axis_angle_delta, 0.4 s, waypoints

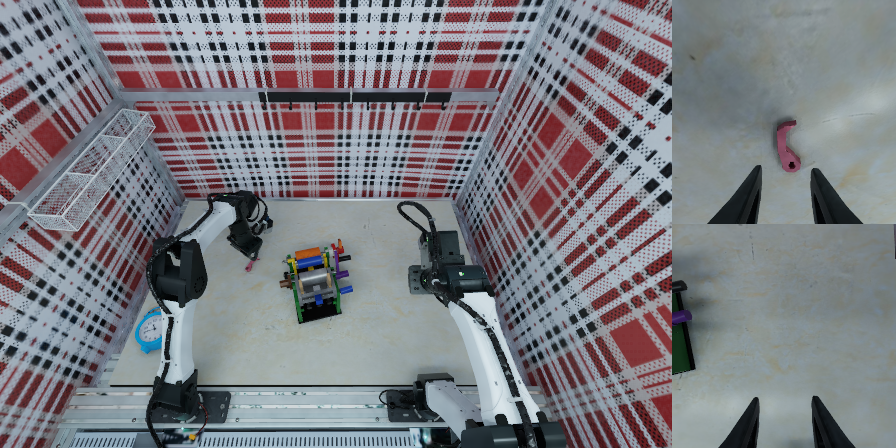R 255 -296 203, 50 1 -87, 1 -100 0, 38. L 439 218 52, 0 -2 -100, -60 -80 1, 35. Camera -124 -71 879, 65 0 -76, 0 -100 0

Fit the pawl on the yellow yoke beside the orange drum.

right position: 0.0 0.0 0.0; rotation: 0.09 0.97 0.21 0.1; gripper: 3.9
left position: 0.3 0.2 -3.2; rotation: 0.05 -0.98 -0.19 1.1; gripper: 3.4
